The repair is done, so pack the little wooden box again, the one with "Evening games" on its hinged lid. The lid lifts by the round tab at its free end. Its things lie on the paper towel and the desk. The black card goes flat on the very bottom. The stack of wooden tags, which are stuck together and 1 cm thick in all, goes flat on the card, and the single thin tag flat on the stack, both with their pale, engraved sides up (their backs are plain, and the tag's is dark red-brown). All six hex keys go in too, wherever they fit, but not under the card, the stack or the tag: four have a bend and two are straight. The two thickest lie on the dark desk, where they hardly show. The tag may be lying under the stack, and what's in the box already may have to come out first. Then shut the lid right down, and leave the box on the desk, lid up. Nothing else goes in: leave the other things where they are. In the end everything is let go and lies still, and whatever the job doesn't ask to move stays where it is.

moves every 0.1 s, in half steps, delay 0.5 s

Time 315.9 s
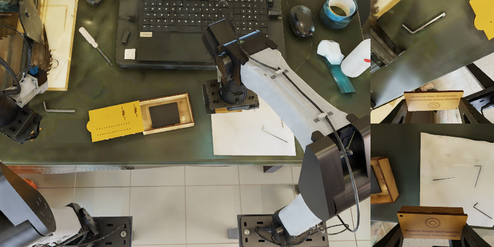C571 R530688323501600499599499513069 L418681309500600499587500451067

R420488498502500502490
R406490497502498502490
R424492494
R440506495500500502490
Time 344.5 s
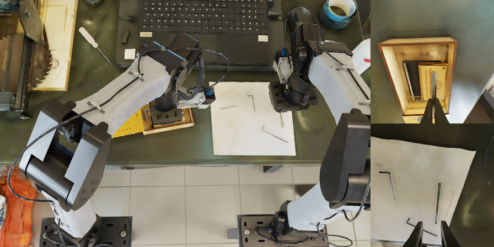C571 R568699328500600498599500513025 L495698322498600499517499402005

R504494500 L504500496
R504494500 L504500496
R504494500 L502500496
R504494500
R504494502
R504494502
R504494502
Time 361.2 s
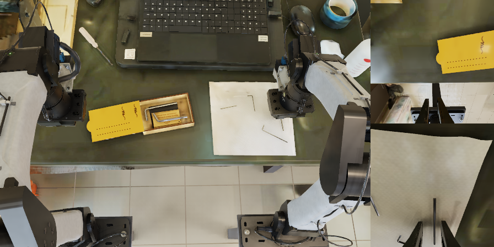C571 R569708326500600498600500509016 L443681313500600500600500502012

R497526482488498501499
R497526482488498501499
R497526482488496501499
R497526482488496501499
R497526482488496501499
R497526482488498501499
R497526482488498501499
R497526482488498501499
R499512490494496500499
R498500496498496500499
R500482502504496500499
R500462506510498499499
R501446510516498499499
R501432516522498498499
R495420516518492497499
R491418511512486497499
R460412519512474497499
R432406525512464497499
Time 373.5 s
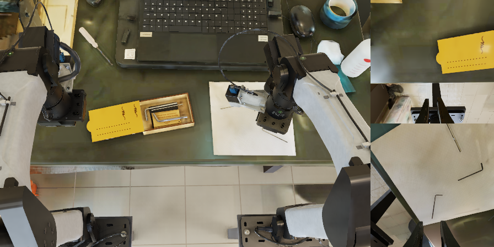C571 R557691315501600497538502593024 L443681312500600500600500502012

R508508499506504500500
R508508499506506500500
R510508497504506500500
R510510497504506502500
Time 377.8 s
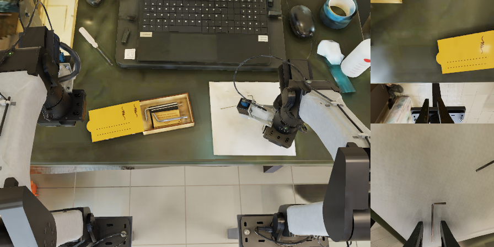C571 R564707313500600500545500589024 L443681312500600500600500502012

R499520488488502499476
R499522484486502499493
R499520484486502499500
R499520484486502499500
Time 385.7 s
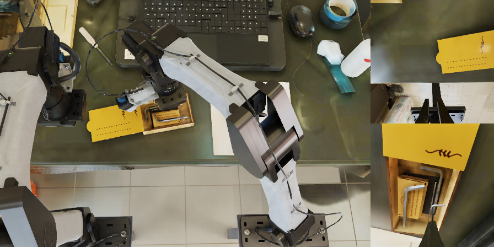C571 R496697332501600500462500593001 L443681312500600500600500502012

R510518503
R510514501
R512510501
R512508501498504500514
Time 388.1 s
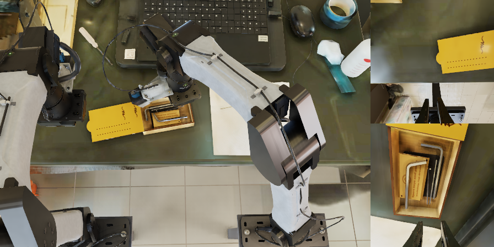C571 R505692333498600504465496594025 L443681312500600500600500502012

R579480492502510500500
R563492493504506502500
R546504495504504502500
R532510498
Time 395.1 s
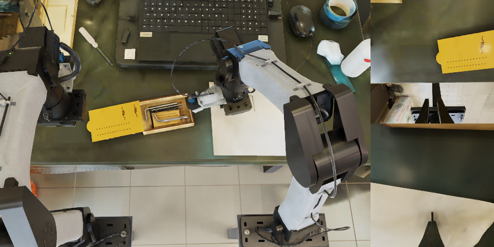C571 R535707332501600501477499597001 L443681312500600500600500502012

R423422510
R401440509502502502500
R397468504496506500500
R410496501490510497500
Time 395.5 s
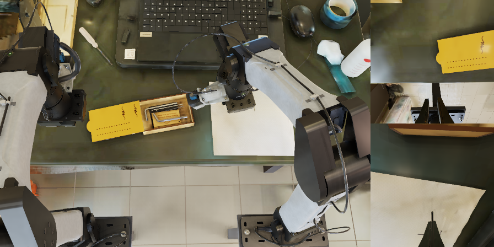C571 R535699332499600505477495597001 L443681312500600500600500502012

R410510499486512495500
R408508499488510495500
R408506501492510497500
R436508499494510498500
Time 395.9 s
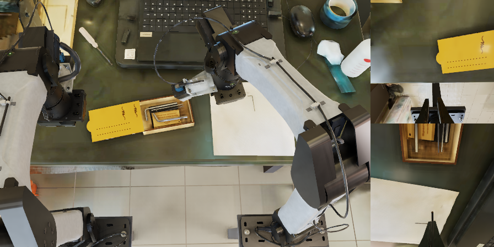C571 R525686333498600508474492596001 L443681312500600500600500502012

R452524498494510498500
R460536499496508498500
R458542497496506498500
R460540497
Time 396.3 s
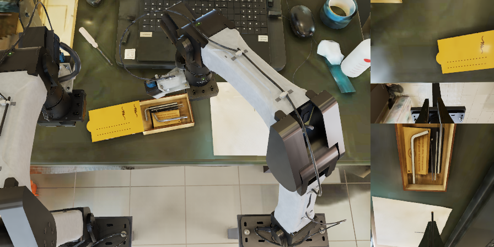C571 R511685333500600503475497597001 L443681312500600500600500502012

R468532498
R474532500
R478532500
R480534498
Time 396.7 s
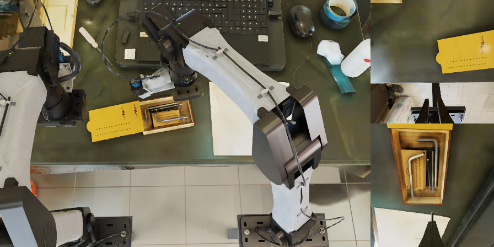C571 R505687333501600502477498597001 L443681312500600500600500502012

R482538495494502498500
R484542493492502497500
R487546489492502495500
R487540487492502495500
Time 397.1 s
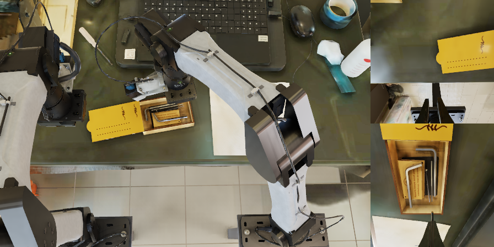C571 R502690333501600502478498598001 L443681312500600500600500502012

R489534485492502495500
R489530487492502495500
R491530487492502495500
R491530487492502495500
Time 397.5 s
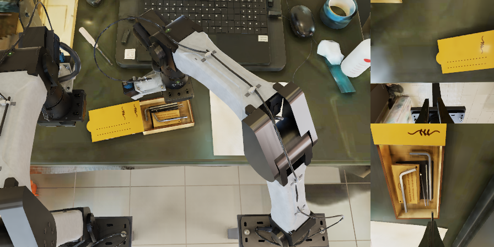C571 R500692334499600504478496598001 L443681312500600500600500502012

R491530487492502495500
R491530487492502495500
R491530487492502495500
R493524489494502498500
R494512494
R498504498
hold
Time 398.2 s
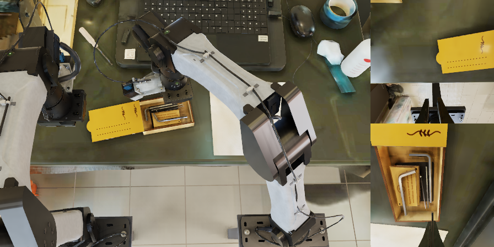C571 R500693334500600503479497598001 L443681312500600500600500502012

hold
hold
hold
R502514500
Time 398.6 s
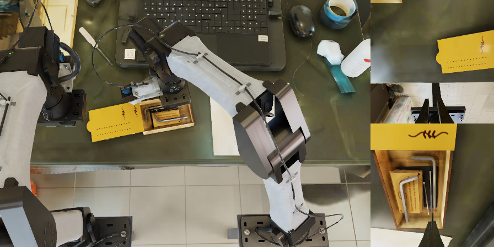C571 R499696332502600501479500598001 L443681312500600500600500502012

R506526500
R508530499
R508528499
R504522500
R504518500
R504514500
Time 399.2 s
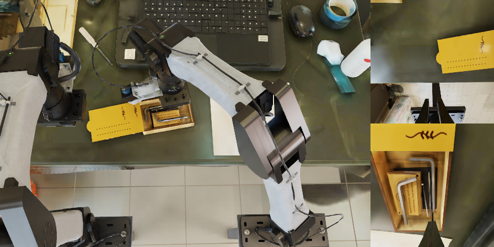C571 R499698333501600501479499598001 L443681312500600500600500502012

R504512500
R502508500
R502506500
R502504502498500500514
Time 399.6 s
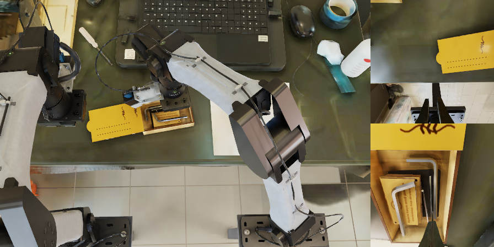C571 R500702332501600501479499598001 L443681312500600500600500502012

R504504502498500500509
R502504502
hold
hold
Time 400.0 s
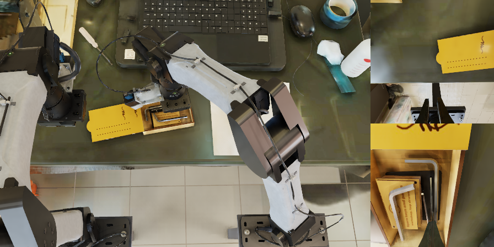C571 R500703332501600501479499598001 L443681312500600500600500502012

hold
hold
R498478504504498504500
R495456508508498507500
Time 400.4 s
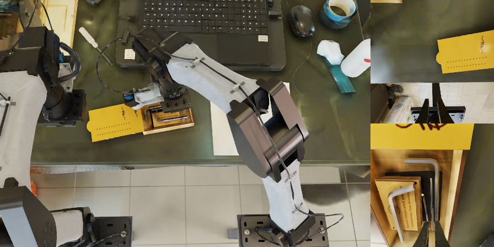C571 R500703332502600501479500598010 L443681312500600500600500502012

R495440508509500509500
R493422512513500513500
R509410515515508513500
R525402516513516513500
R549410518511530511523
R563420517507542509523
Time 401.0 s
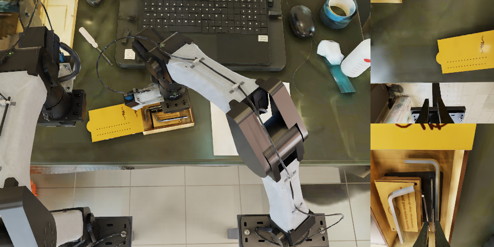C571 R500704332502600500479500598010 L443681312500600500600500502012

R563442511506550506511
R562460503502554504500
R558474496500554504500
R560476497500556504500
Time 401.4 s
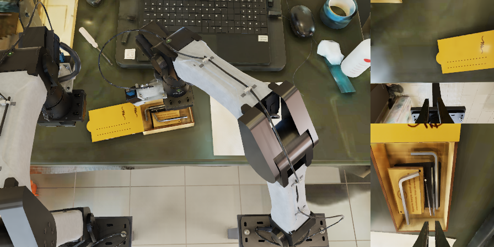C571 R502697332499600502483498599015 L443681312500600500600500502012

R560472499500556504500
R558470500502558502500
R558472500502556502500
R558474498502556502500
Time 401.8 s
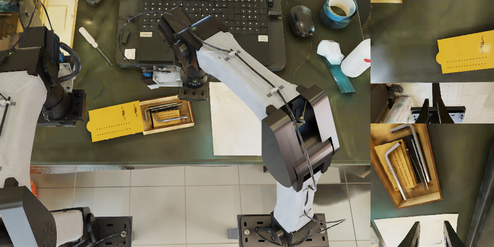C571 R512691335499600503507497600032 L443681312500600500600500502012

R560474499502558500500
R560474497502558500500
R560474497502556500500
R560474499502556500500
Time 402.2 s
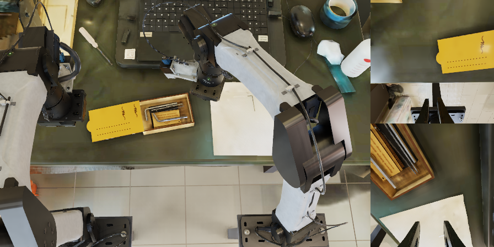C571 R521691335500600501534499594032 L443681312500600500600500502012

R560474499504556500500
R558476498504556500500
R558476496506556500500
R558476498506556500500
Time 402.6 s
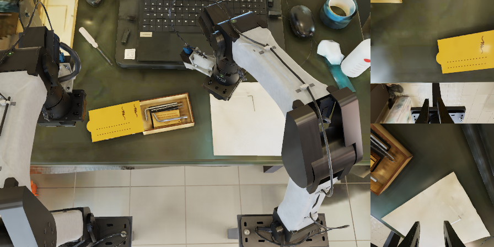C571 R530692335501600499559500581032 L443681312500600500600500502012

R550490498506550500500
R538502499506542500500
R528508500508534501500
R522504500508528501500
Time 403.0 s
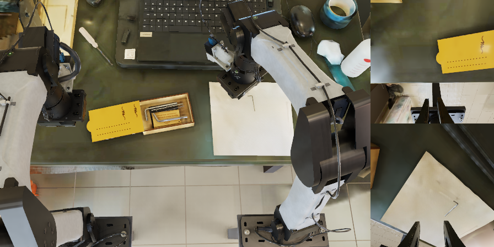C571 R540692335501600497579501562032 L443681312500600500600500502012

R516500501508522501500
R512496503508516501500
R510496503508512501500
R512496503506512500500
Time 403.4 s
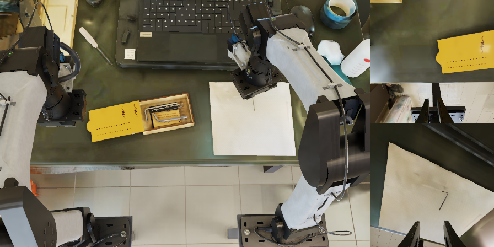C571 R547694335501600496591501541032 L443681312500600500600500502012

R512498501506510500500
R512500503506510500500
R510498501504508500500
R508492503506506500500
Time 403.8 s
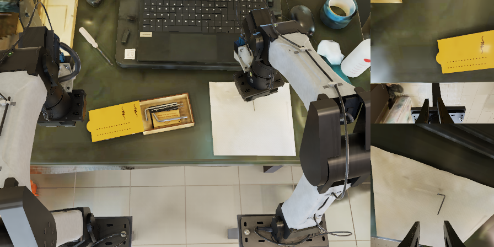C571 R549698335501600496594500533032 L443681312500600500600500502012

R506490502506506500500
R506488502504504500500
R506486502504504498500
R506486504506504498500
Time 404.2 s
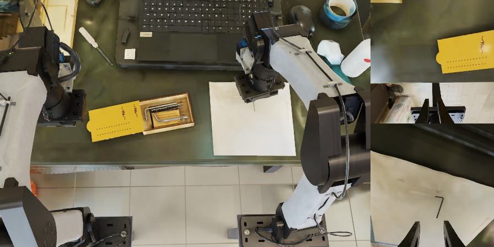C571 R549700335501600497596500530032 L443681312500600500600500502012

R506486504506504498500
R506486502
R506486502
R506486502
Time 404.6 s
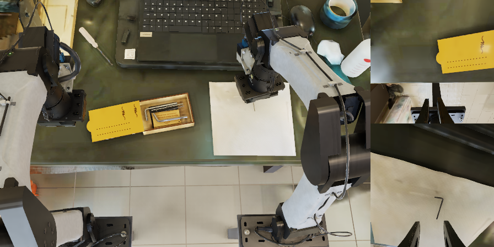C571 R550700334501600497596500528032 L443681312500600500600500502012

R506486502
R506486502
R506486504
R504486504
R504490504
R504492502
R504494502
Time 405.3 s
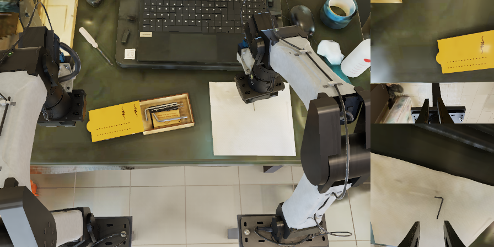C571 R550700334501600497596500528032 L443681312500600500600500502012

R504494502
R504494502
R504494502
R504494502
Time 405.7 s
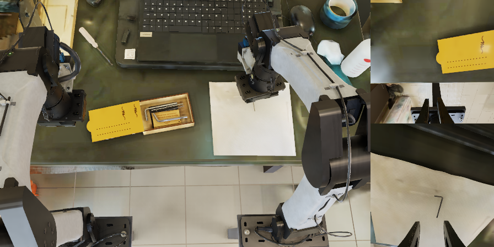C571 R550699335500600498596500527032 L443681312500600500600500502012

R504494502
R504496502
R504498502
R504498502
R504498500
R508520501500502500500
R510536501
R512544497498504500500
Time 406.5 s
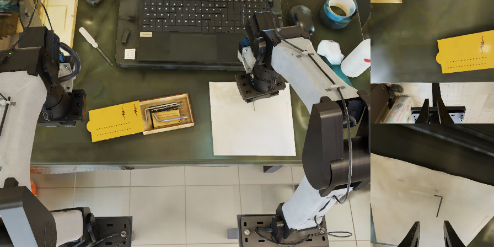C571 R550699335500600499596500527032 L443681312500600500600500502012

R508542495494502500500
R505540492492502499500
R503542490490500497500
R501546486486500497500
R501540486486500497500
R501538488486500497500
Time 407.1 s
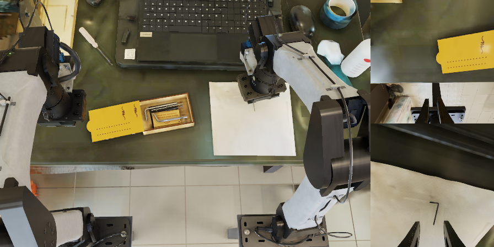C571 R551702336500600502597500525032 L443681312500600500600500502012

R501536488488500497500
R501538486486500497500
R501538484486500497500
R501534486488500497500
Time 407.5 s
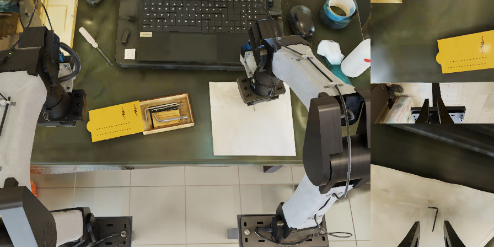C571 R551705335500600501597500525032 L443681312500600500600500502012

R501532486488498497500
R501532486488498497468
R501532486488498497468
R501532486488498499490
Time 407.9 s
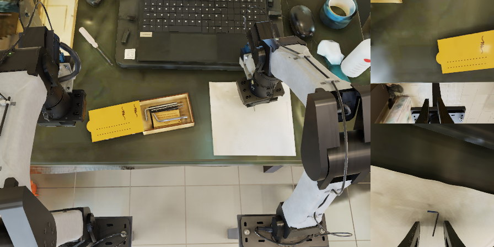C571 R551707335500600499597500524032 L443681312500600500600500502012

R499532486488498499492
R499530486488498499492
R499530486488498499492
R499530486488498499492
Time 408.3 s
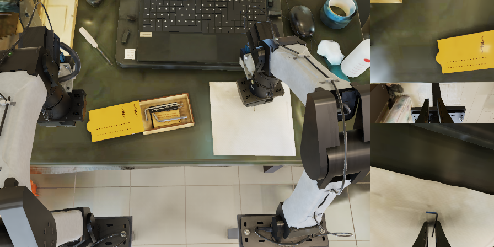C571 R552708335501600499597500524010 L443681312500600500600500502012

R499530486488498499492
R501530486488498499492
R501530486488498499492
R499530486488498499492
R499530486488498499492
R499530486488498499492
R499530486488498499492
R499516492492498499492
R498500498498498500492
R498482504504498500492
R497462508508498503492
R497446512514498503492
R495432516518498503492
R491422515516496503492
R487420511510494501492
R455414513510486501492
R427410511510480501492
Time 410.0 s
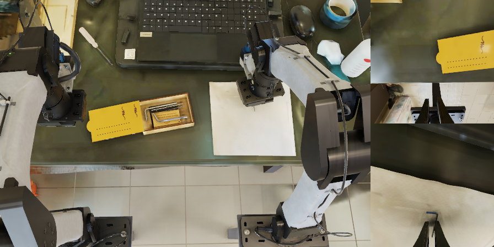C571 R552707335501600500597500524009 L443681312500600500600500502012

R405428507508470501492
R403448505506466500492
R427468505504472500492
R428482503500468498492
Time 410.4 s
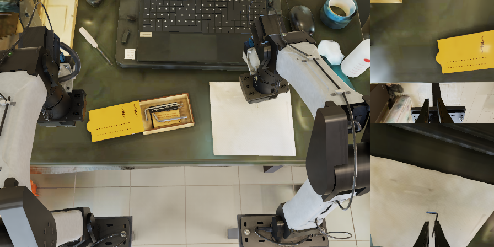C571 R551698335500600502597499525009 L443681312500600500600500502012

R422492498496464496492
R428496499496464496492
R424494498496462498492
R422492498496460498492
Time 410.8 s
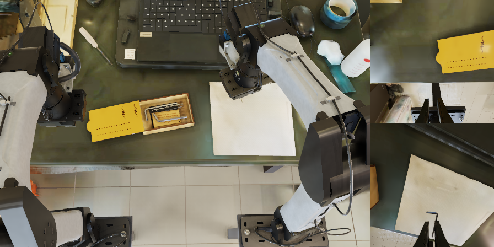C571 R538689334499600504592499539009 L443681312500600500600500502012

R428492499498464500492
R422494494498460500492
R422494494498460500492
R424496496498462500492
